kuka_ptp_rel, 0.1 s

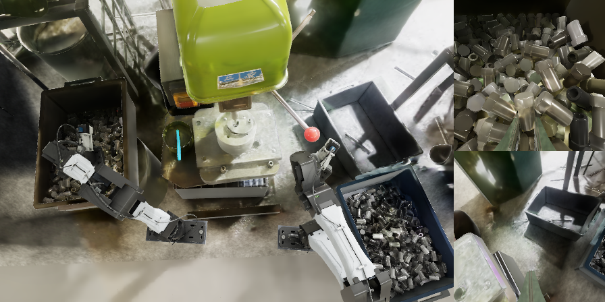R joints 25 45 35 -36 37 45, 252 -226 177, 75 -32 -57, -50 -85 -18, 0. L joints 61 104 67 -32 29 48, 259 537 73, 57 4 -82, 13 -99 5, 17. Camera -93 14 1183, 32 5 -95, 6 -100 -3

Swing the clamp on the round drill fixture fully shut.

R: PTP_REL {A1 -0.12, A2 0.12, A3 0.16, A4 0.00, A5 -0.07, A6 0.01}
L: GRIP(12.3)
